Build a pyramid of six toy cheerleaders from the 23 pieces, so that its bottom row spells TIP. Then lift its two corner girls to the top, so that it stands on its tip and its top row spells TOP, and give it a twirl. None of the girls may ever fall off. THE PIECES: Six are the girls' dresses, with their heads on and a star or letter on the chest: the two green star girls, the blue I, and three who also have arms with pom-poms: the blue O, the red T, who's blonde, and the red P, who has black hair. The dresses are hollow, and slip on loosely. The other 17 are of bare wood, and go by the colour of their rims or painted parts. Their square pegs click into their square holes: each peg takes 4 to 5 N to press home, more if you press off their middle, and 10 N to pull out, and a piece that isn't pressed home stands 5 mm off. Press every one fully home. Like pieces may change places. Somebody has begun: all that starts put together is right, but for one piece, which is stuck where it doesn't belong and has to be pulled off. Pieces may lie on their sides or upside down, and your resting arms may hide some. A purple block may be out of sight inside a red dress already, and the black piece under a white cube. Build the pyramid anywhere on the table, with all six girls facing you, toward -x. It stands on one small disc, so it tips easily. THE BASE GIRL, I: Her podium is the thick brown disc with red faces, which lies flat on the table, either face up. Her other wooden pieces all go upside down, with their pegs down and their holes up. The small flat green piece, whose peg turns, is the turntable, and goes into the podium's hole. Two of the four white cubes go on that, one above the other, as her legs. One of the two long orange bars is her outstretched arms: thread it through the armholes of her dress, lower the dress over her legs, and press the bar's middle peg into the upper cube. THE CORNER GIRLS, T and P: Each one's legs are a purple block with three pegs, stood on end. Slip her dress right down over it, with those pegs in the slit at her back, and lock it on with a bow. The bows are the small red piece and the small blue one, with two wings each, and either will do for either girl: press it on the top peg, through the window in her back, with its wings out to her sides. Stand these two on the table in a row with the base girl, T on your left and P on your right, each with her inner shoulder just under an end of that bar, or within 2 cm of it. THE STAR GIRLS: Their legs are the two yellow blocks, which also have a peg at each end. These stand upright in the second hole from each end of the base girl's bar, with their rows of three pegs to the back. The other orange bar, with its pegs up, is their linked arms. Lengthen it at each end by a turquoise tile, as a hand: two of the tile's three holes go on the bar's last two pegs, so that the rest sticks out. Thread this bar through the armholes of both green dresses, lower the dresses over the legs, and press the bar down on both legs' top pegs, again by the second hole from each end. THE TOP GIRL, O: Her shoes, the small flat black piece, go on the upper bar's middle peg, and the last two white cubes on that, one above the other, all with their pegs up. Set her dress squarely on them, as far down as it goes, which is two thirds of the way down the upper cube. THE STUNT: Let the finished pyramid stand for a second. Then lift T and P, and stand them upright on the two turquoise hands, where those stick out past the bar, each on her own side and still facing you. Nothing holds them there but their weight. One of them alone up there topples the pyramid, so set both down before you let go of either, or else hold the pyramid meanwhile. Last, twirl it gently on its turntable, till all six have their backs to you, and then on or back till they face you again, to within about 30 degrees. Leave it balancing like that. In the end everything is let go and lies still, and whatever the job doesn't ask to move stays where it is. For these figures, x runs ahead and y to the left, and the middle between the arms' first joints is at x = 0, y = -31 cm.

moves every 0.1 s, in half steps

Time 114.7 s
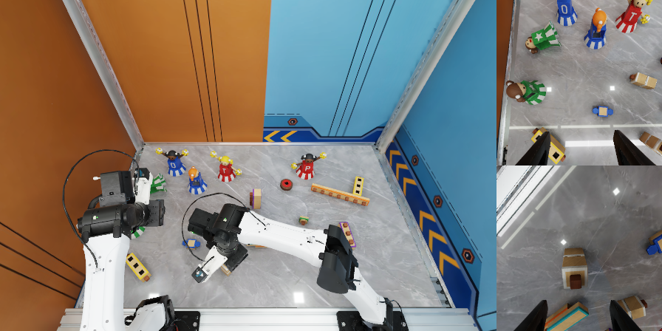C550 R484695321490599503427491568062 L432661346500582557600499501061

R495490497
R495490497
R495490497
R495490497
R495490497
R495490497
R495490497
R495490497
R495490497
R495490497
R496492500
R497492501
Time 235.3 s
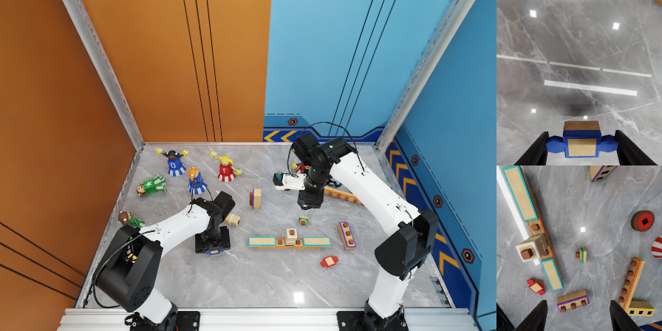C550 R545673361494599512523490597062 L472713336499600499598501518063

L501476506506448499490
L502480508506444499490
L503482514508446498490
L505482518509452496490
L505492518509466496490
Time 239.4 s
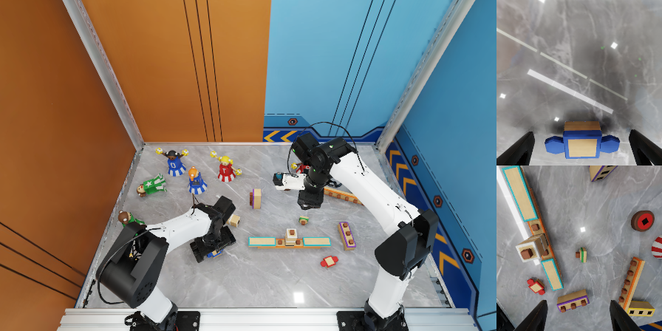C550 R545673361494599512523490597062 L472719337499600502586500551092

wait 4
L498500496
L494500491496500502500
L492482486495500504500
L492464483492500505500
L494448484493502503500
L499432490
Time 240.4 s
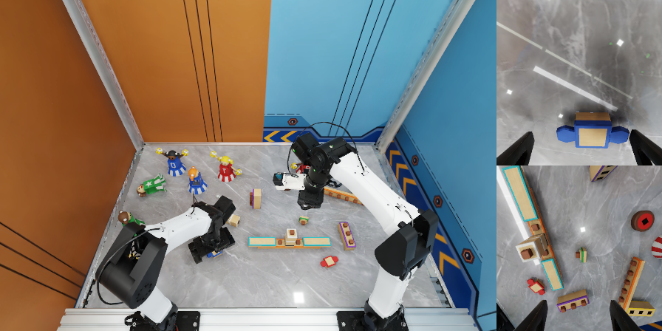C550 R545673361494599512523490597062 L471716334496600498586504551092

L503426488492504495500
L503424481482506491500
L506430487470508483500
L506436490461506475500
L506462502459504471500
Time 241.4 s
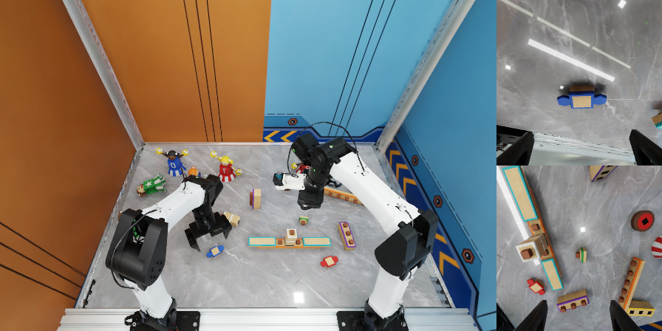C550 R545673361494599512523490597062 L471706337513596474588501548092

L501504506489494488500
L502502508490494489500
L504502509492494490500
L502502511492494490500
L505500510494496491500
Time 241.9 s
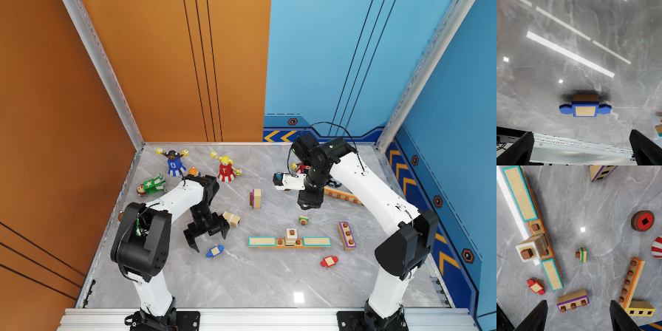C550 R545673361494599512523490597062 L470709338515594469586503550092

L506496509496496491500
L507490507498498492500
L508490505498498492500
L508490505500496493500
L508490505500496493500
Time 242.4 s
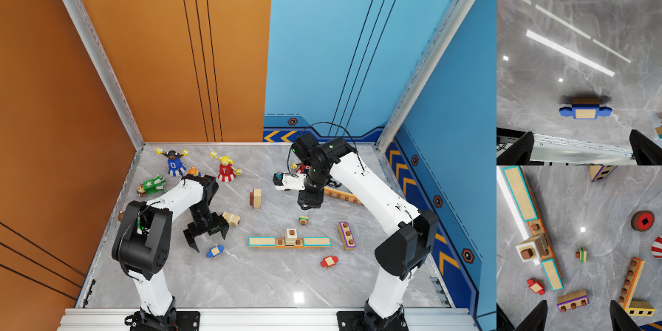C550 R545673361494599512523490597062 L470709338516593468587502550092

L508490505500496493500
L508490505498496492500
L508490505500496493500
L508490505499496494500
L508490505499496494500
L508490505499496494500
L507490504499496494500
L508490505499496494500
L507490504499496494500
L506492502499496494500
L504492500498496496500
L504492500498496496500
L503492502498496496500
L503492502498496496500
L504492500498496496500
L504494500498496496500
L504494500498496496500
L503494499498496496500
L503494499498496496500
L504494500498496496500
L512510500498496492500
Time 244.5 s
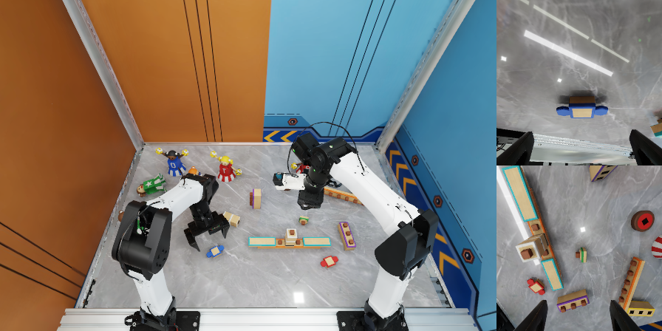C550 R545673361494599512523490597062 L471709339517593469586501550092

L519524500498494489500
L519526500498494489500
L515530491495494492500
L512526489496496495500
L509520489498496496500
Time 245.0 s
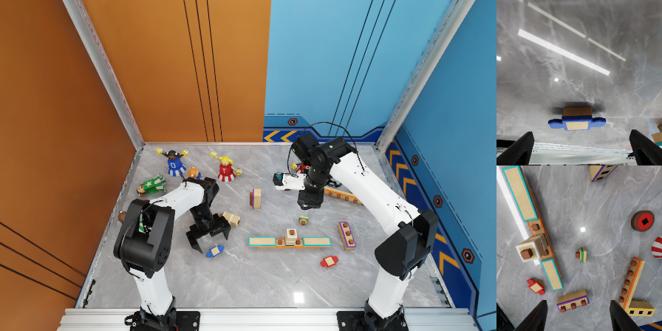C550 R545673361494599512523490597062 L472713339520593469586498551092

L509518489497496498500
L510518488497496498500
L510520485495496497500
L509516487495496497500
L507514485494496498500
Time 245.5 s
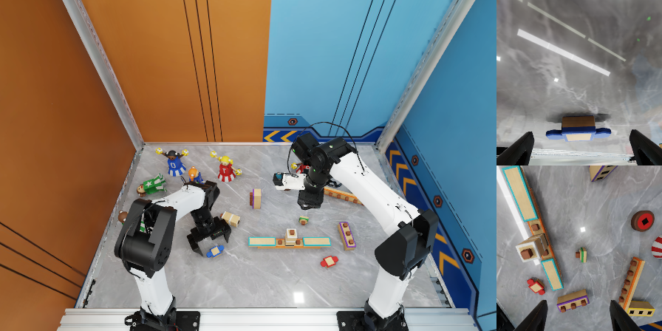C550 R545673361494599512523490597062 L472716337520593469586498551092

L506512483492496497500
L507512478491496499500
L505510482491496499500
L507506485494496498500
L506504490495496497500
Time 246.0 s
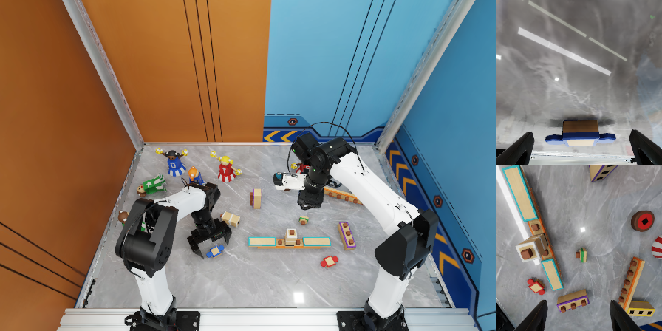C550 R545673361494599512523490597062 L473717336520593468586499551092

L505502489495496497500
L505502489494496498500
L505502489494498498500
L505502489494498498500
L505502489494498498500
L505500489494496498500
L505500489495496497500
L505500489495496497500
L504500490
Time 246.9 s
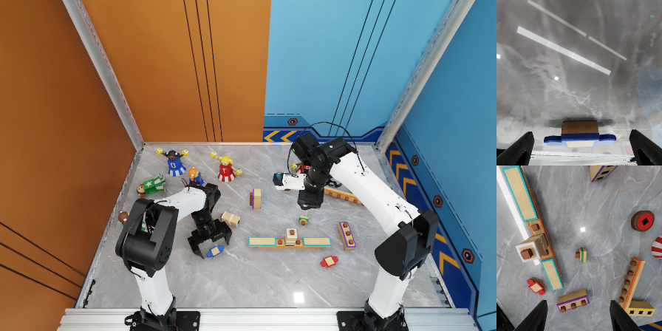C550 R545673361494599512523490597062 L473718336521592468586499552092

L503500492
L503500492
L503500492
L503500492
L503500492
L503500492
L502500494
hold
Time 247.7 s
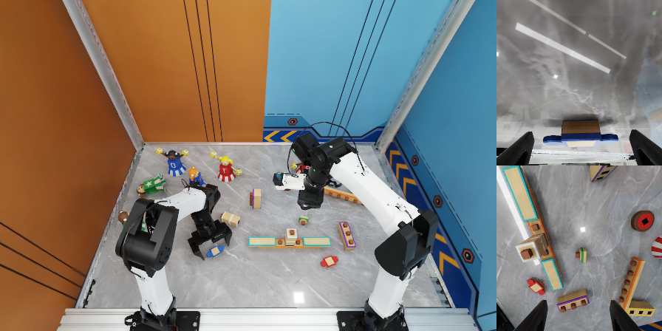C550 R545673361494599512523490597062 L473718335522592467585499552092

hold
hold
L501500498499500502460
L500500500499500502460
L500498500500500500460
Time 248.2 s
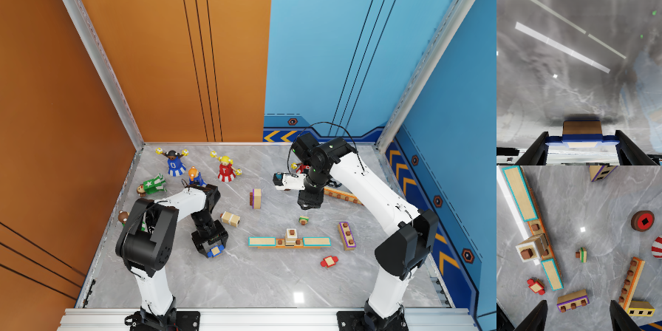C550 R545673361494599512523490597062 L474718335522592466585499553063

L500500500500502500460
L500500500500502500460
L500500500500502500460
L500500500
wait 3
R495496530511512505510 L495480492498502503490
R490494560521526508510 L492460486495502504490
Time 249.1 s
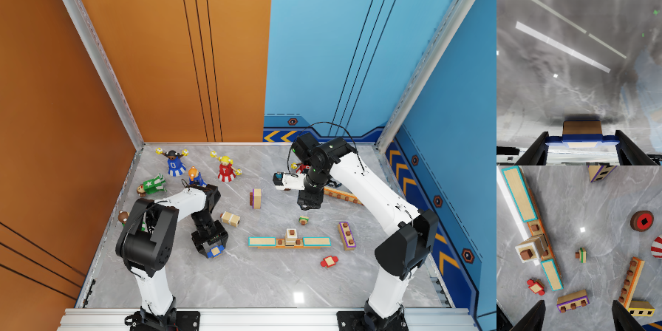C550 R544673362494599513525489596069 L473717334521591465585500553063

R486496588529536514506 L495446490500508500490
R484498606537544516500 L501436503506512494490
R491498585529534514500 L502446508510512492490
R496504588531536515500 L507452512515520484490
R500514590530540517500 L511458509517526473490
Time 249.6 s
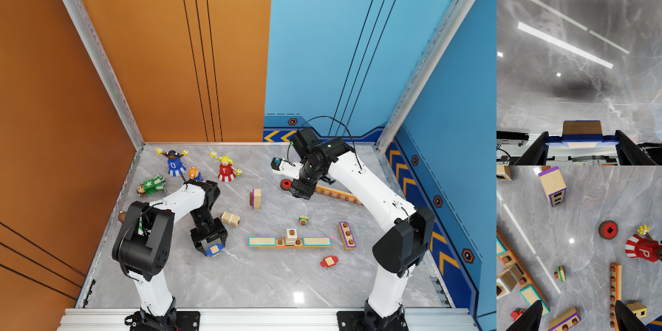C550 R541673376490595530543477587072 L474711333522591464588497546063

R505526600532546520500 L516454512523534465490
R506528606535550523500 L516452515526538460490
R509528608537550524500 L514450519529538459490
R510524606538550526500 L513450520530540457490
R514518604541550529500 L515452521531540458490
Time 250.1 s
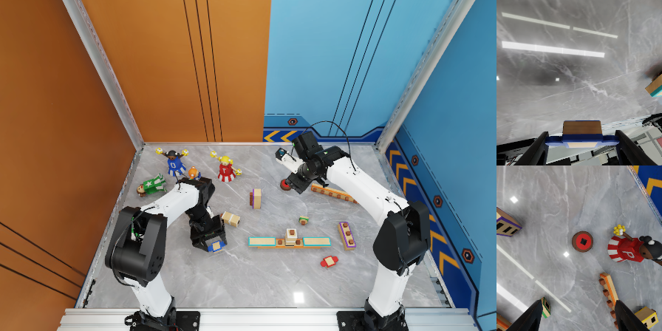C550 R543680390490588547567471568072 L476706335534588468593473525063

R516514601542552531500 L515450524534538458490
R521508597542552531500 L516450527536538459490
R524502593542550534500 L517450530539536458490
R527498588542550534500 L518452535540536459490
R531498581542548534500 L518452535542536460490
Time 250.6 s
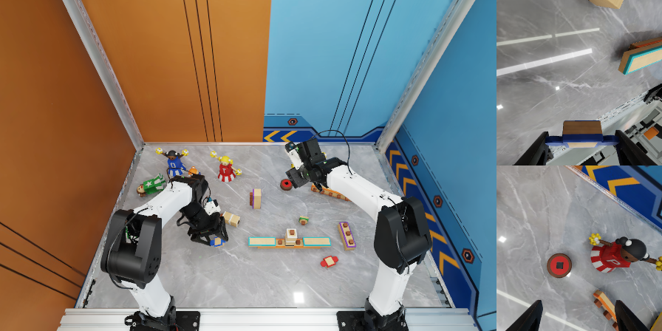C550 R547686403493577564587474541072 L478701337547584472587451501063

R533494575544546535500 L519452541546536461490
R536490570544544535500 L520454543548536462490
R539486565545544538500 L521456549551534461490
R540480564546544539500 L521456553552534460490
R542484557546542539500 L521460556554532461490
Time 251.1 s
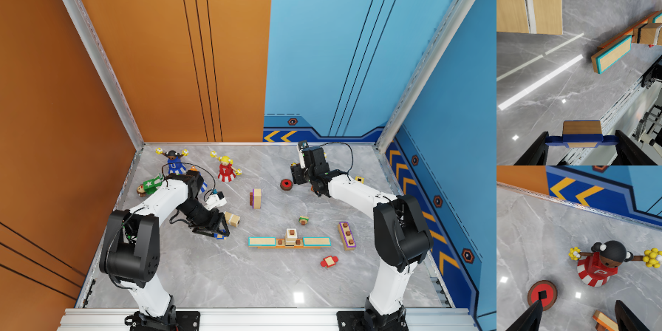C550 R553689410497565576597484518072 L480698341557579477575439476063

R542490553546540539500 L522462559552532462490
R544508542542536534500 L523468560554532463490
R543520537537532531500 L524472563553532465490
R536534533526522519500 L523476564553530465490
R528542534517514511500 L524476567556530464490
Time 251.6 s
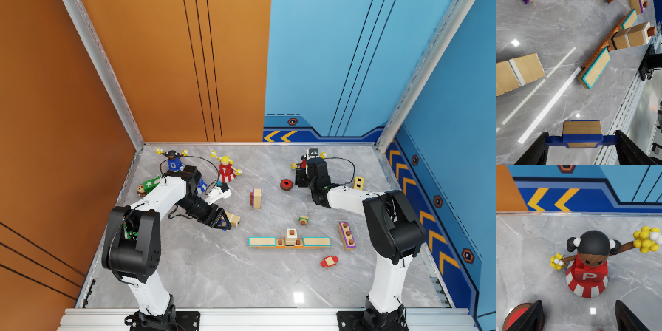C550 R559698415502554584600498499072 L483695349567572483556435449063

R521522527511510505500 L521476571556528464490
R515506517510508504500 L523476572558528466490
R513486513512508503500 L523476576559528467490
R511478512512506503500 L524476574559528467490
R511480512512506503500 L521478575561526468490
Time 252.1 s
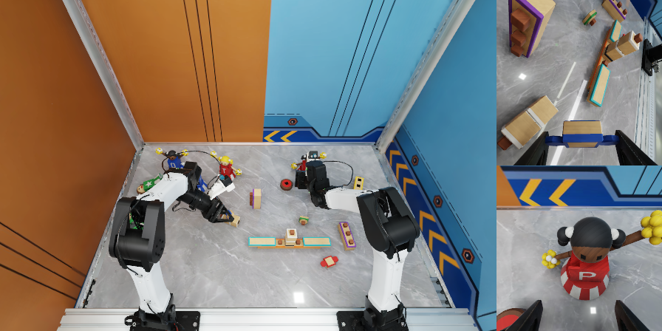C550 R561704416503554584600498497072 L487696359577563489534445423063

R511480512512506503500 L521480575561526468490
R511480512512506503500 L520480577561524468490
R512482510511506502500 L519480578563524469490
R512482510511506502500 L519480578563524469490
R512482510511506502500 L517478577564522470490
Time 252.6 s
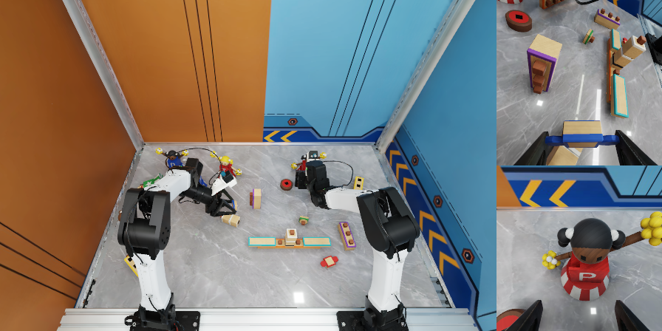C550 R561704416503554584600498497072 L490697369583555493517463409063

R512482510511506502500 L513476561551516476490
R512482510511506502500 L511476554548514476490
R512482510511506502500 L509476553546514477490
R511486509508506503500 L508478555543512477490
R510490506506506502500 L506478546536510480490
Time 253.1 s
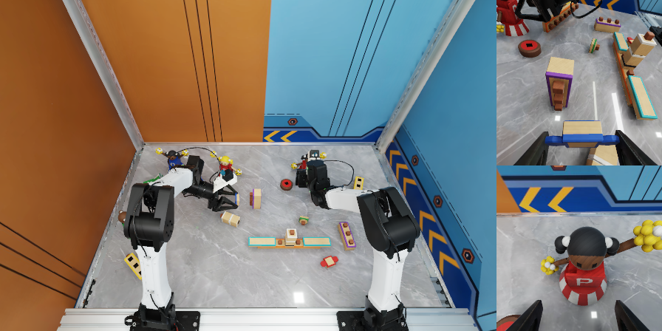C550 R561702417504552586600499496072 L492698376587548496505482402063

R506494502 L503480540530506483490
R503496499 L502480537526506486490
L501482536523504486490
L500486538522504488490
L501486536520504487490
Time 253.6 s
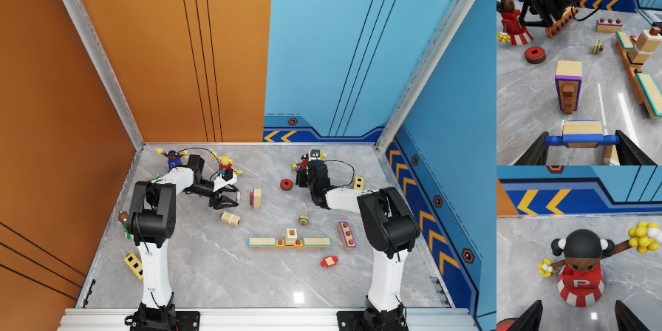C550 R562702417505551586600499494072 L493699380589545497501491400063

L500484533519502489490
L499480528516502489490
L498478522515502488490
L499478521514502490490
L498480518512500489490
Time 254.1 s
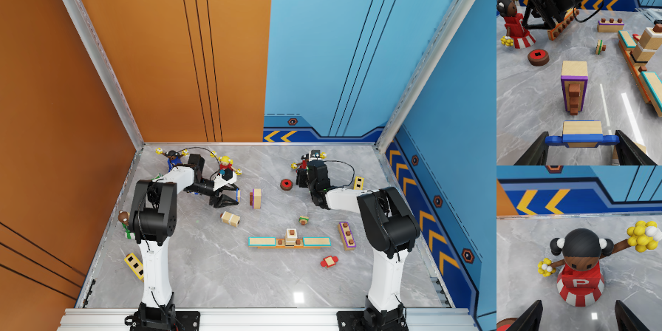C550 R562702417506551586600499494072 L493700382590544497500494400063

L498480518511500490490
L498480518511500490490
L498480518511500490490
L498480518511500490490
L499480516511500490490
L498480515510500492490
L498480515510500492490
L498480515508500491490
L499480516510500492490
L499480516511500490490
L498480518511500490490
L499480516510500492490
L498480515508500491490
L498480515508500491490
L498480515510500492490
L498480518511500490490
L499480516511500490490
L499480516511500490490
L498480515510500492490
L498480515508500491490
L498480515508500491490
R503504518502498501500 L498480515510500492490
R503508533 L499480516510500492490
R502510534 L498480515510500492490
R499518539 L498480515510500492490
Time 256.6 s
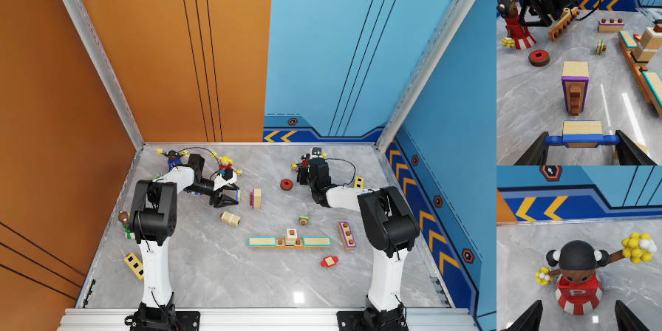C550 R563700420506549587600500493072 L493700382590544498500495400063

R497532534 L499480516510500492490
R494536527 L499480516510500492490
R496534526 L498480515510500492490
R496530526 L498480515510500492490
R494528527 L499480516510500492490
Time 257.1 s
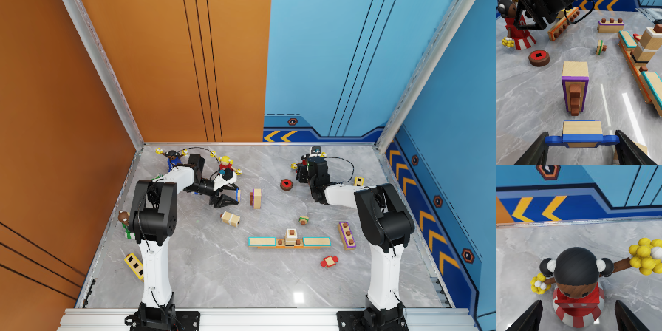C550 R564702424506549587600501492072 L493700382590544498500495400063

R497528524 L499480516510500492490
R497530524 L499480516510500492490
R496530526 L498480515510500492490
R495528523 L498480515510500492490
R495526518 L498482515510500492490
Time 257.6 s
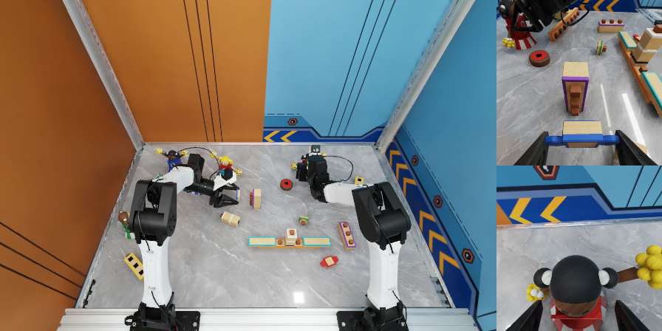C550 R564703426506549587600501492072 L493699382590544498500495400063

R495526511 L499482513510500492490
R495524511 L499482513510500492490
R495524511 L499484513507500493490
R495524511 L500484512507500493490
R495524511 L498484511506500494490
R497524512 L498484511506500494490
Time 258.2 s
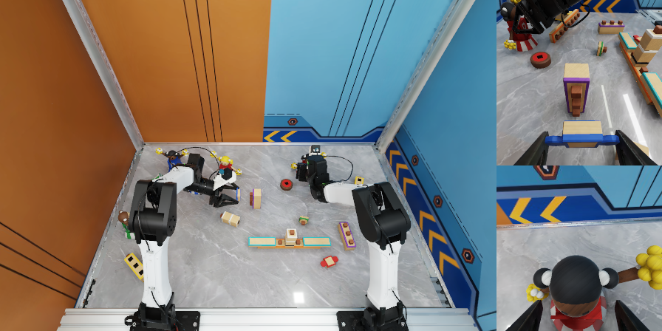C550 R564703426506549587600501493072 L493699383590543498500496400063

R495524511 L498484511506500494490
R496522510 L499484513509500494490
R496516507 L499484513509500494490
R497514508 L498486511508500495490
R497514508 L499488509506500494490
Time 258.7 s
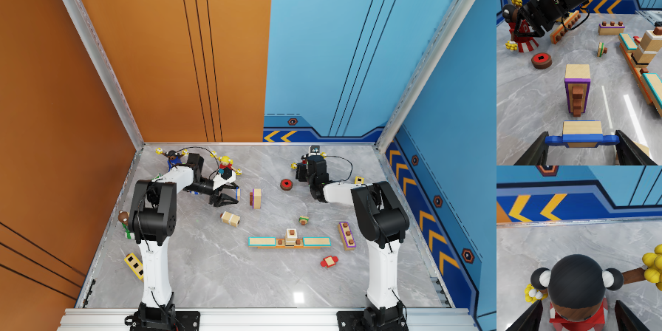C550 R564704427506549587600501493072 L493699383591542498500496400063

R497514508 L499488509506500494490
R497514508 L499488509505500496490
R497514508 L499490509505500496490
R497512505 L500490507505500496490
R498508503 L500490507505500496490
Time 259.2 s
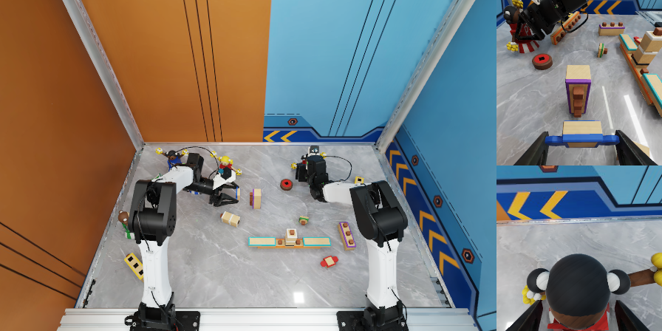C550 R563706427505550587600500494072 L493698383591542499500496400063

L500490507505500496490
L500490507505500496490
L500490507505500496490
L500490507505500496490
L500490507
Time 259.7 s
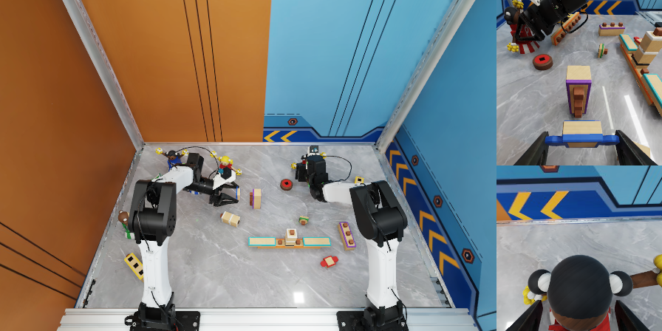C550 R563706428505550587600500495072 L493698383591542499500497400063

L498492506
L500494504
L500496504
L501496503
hold
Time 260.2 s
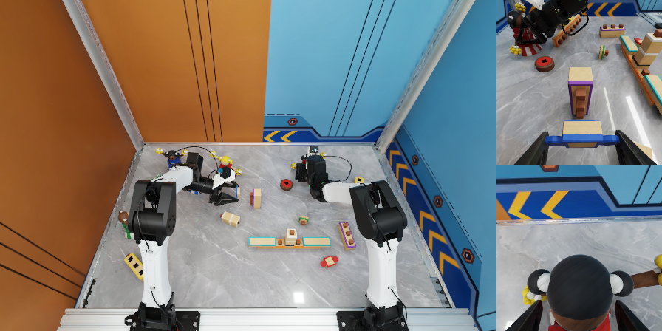C550 R563706428505550587600500495072 L493698384591541499500498400063

hold
R500500500500502500460
R501502498500502500460
R501502498500502500460
R501502498500502500460
